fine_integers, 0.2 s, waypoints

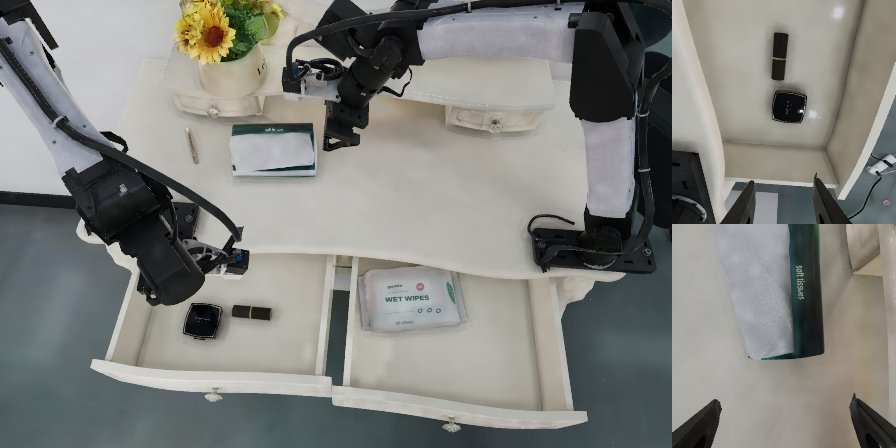R 161 70 268, 7 45 -89, 99 4 10, 91. L -136 270 227, 1 0 -100, -100 -9 -1, 39. Camera -384 0 908, 47 6 -88, 9 -100 -1
16052,6991,26806,-19315,-20615,-5570,9077,-13576,27033,22676,-23199,21104,-104,3894

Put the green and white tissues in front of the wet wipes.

15623,8819,26008,-18141,-20295,-4665,9162,-13630,27003,22676,-23138,21169,-5,3960
